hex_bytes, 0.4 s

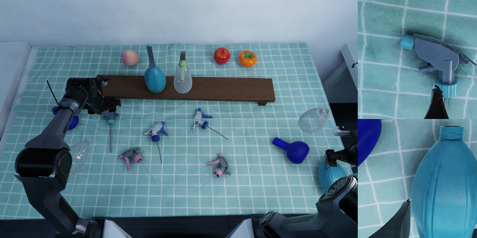R 538 737 176, 14 99 -10, 98 -15 -9, 99. L -295 766 400, -1 99 16, 100 -1 9, 51. Camera 857, -2 90 43, 100 2 0

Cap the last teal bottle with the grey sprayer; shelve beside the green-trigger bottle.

8008008008008008000007B87C67D97F47787C57EB
